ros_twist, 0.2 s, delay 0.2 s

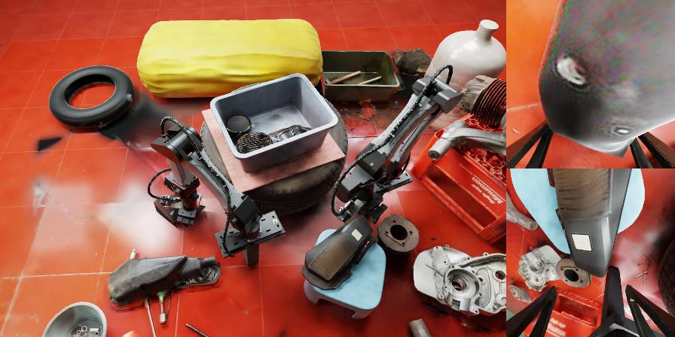R -80 -122 232, -26 -9 -96, 92 27 -28, 93. L 260 409 21, 8 12 -99, 85 -53 1, 92. Camera -410 397 1207, 54 -21 -82, -39 -92 -1

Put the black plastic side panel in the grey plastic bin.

right_twist: {linear: {x: 0.000, y: 0.000, z: 0.000}, angular: {x: 0.00, y: 0.00, z: 0.00}}
right_gripper: {position: 0.093}
left_twist: {linear: {x: 0.003, y: 0.002, z: 0.001}, angular: {x: 0.00, y: 0.00, z: 0.00}}
left_gripper: {position: 0.093}
